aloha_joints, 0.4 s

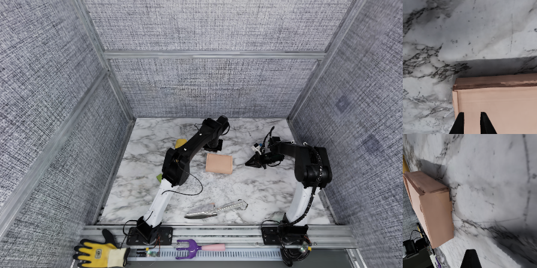R joints -4 116 68 -41 -52 2, 352 -193 29, 5 78 -62, -7 -61 -79, 0. L joints -37 139 136 -78 -4 -26, 406 10 90, 16 -2 -99, -20 -98 -1, 16. Camera -124 72 881, 64 0 -77, 0 -100 0
[-0.648, 2.434, 2.367, -1.369, -0.074, -0.449, 0.17, -0.064, 2.024, 1.181, -0.715, -0.916, 0.038, 0.00]

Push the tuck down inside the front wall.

[-0.609, 2.497, 2.407, -1.464, -0.012, -0.368, 0.18, -0.064, 2.024, 1.181, -0.715, -0.916, 0.038, 0.00]
